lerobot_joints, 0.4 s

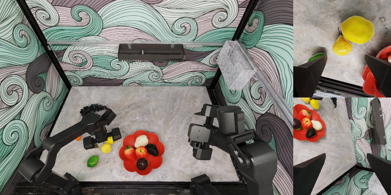R joints 16 51 94 -84 -5 -68, 164 -242 381, 70 29 -65, 71 -19 68, 86. L joints -31 88 63 -65 0 -51, 221 168 89, 0 0 -100, 34 -94 0, 81. Camera -128 -56 894, 65 0 -76, -1 -100 0
{"right_j1.pos": 16.1, "right_j2.pos": 51.2, "right_j3.pos": 94.3, "right_j4.pos": -83.9, "right_j5.pos": -5.2, "right_j6.pos": -67.5, "right_grip.pos": 100, "left_j1.pos": -31.4, "left_j2.pos": 88.3, "left_j3.pos": 63.0, "left_j4.pos": -64.6, "left_j5.pos": 0.0, "left_j6.pos": -51.2, "left_grip.pos": 94}

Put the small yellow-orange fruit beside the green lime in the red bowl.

{"right_j1.pos": 16.1, "right_j2.pos": 51.2, "right_j3.pos": 94.3, "right_j4.pos": -83.9, "right_j5.pos": -5.2, "right_j6.pos": -67.5, "right_grip.pos": 99, "left_j1.pos": -29.7, "left_j2.pos": 87.2, "left_j3.pos": 61.7, "left_j4.pos": -64.1, "left_j5.pos": 0.0, "left_j6.pos": -52.9, "left_grip.pos": 94}
